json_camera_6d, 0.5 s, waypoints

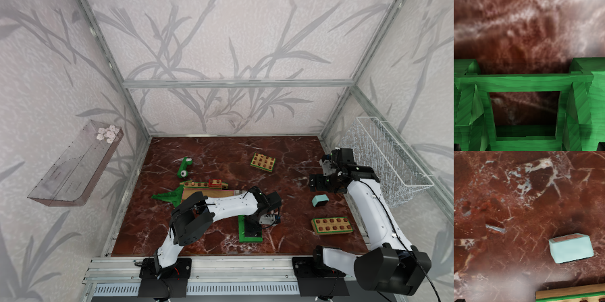R 395 149 779, 4 32 95, 100 6 -6, 87. L 104 329 819, -1 65 76, 0 76 -65, 88. Camera 886, -1 -64 -77
{"right": {"position": [0.395, 0.149, 0.779], "rotation": [0.074, -0.945, 0.319, 0.997, 0.058, -0.059], "gripper": 0.087}, "left": {"position": [0.104, 0.329, 0.819], "rotation": [1.000, 0.008, 0.002, -0.005, 0.763, -0.647], "gripper": 0.088}}

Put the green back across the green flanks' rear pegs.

{"right": {"position": [0.395, 0.148, 0.779], "rotation": [0.074, -0.945, 0.319, 0.997, 0.058, -0.059], "gripper": 0.087}, "left": {"position": [0.108, 0.331, 0.826], "rotation": [1.000, 0.002, -0.005, -0.005, 0.770, -0.638], "gripper": 0.089}}
